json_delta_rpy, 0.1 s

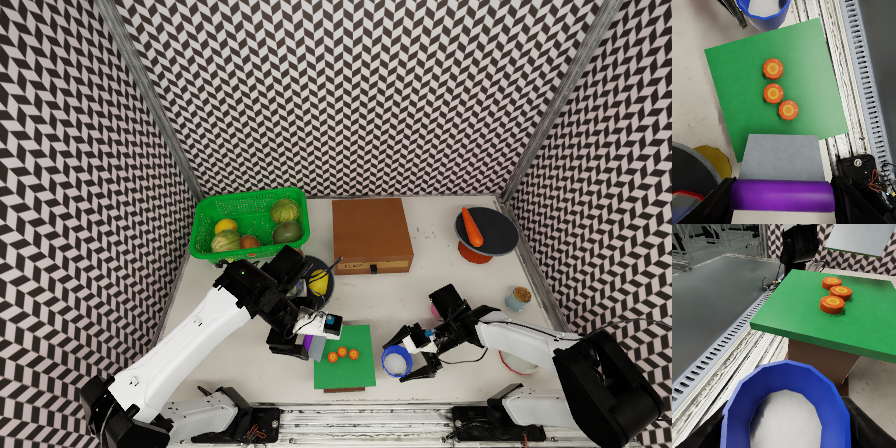R 111 -74 108, -34 88 -34, 93 36 0, 71. L 134 128 207, -9 -39 -92, -97 23 0, 66. Camera -111 55 892, 63 1 -77, 0 -100 -2

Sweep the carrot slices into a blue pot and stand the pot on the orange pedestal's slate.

{"right": {"position": {"x": -0.5, "y": 0.1, "z": 0.4}, "rotation": {"roll": 0.3, "pitch": 0.1, "yaw": 0.1}, "grip": 0.32}, "left": {"grip": 0.26}}
